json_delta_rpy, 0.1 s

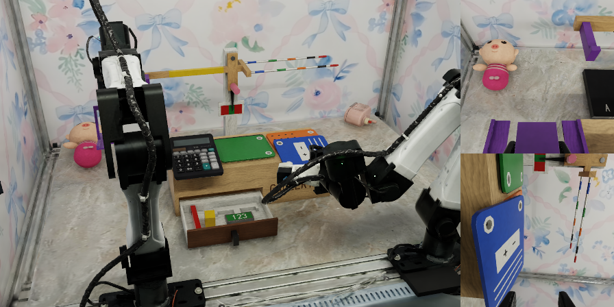R 209 -92 178, 100 2 -7, 7 4 100, 32. L 385 324 292, 82 1 -57, 2 -100 1, 26. Camera -658 297 701, 85 -19 -49, -21 -98 0

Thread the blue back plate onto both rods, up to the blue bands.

{"right": {"position": {"x": -0.3, "y": 0.1, "z": -0.2}, "rotation": {"roll": -0.1, "pitch": 0.1, "yaw": 0.2}, "grip": 0.34}, "left": {"position": {"x": 1.8, "y": -5.4, "z": -0.7}, "rotation": {"roll": 0.1, "pitch": 0.2, "yaw": 0.0}, "grip": 0.00}}
